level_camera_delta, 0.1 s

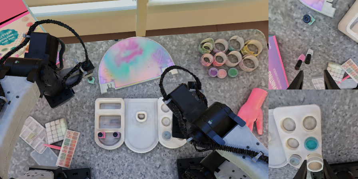R 148 725 84, 1 99 11, 100 0 -6, 27. L -207 711 184, 2 99 11, 53 9 -84, 35. Camera 815, 0 97 25, 100 0 0

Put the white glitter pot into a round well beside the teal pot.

R500503489505519499495 L490501508492519500501
